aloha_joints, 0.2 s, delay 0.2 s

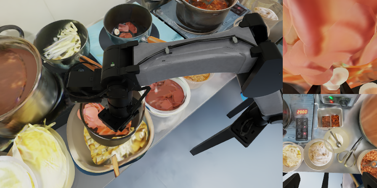R joints -13 75 98 -85 -6 -12, 267 -270 314, 46 2 -89, 1 -100 -1, 92. L joints 52 131 120 -74 -7 41, 264 613 97, -6 15 -99, 19 -97 -16, 29. Camera 111 665 591, 34 -29 -89, -64 -76 0
[0.914, 2.281, 2.093, -1.294, -0.130, 0.716, 0.31, -0.222, 1.316, 1.703, -1.485, -0.104, -0.208, 1.00]

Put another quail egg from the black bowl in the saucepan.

[0.914, 2.281, 2.093, -1.294, -0.130, 0.716, 0.23, -0.222, 1.316, 1.703, -1.485, -0.104, -0.208, 1.00]
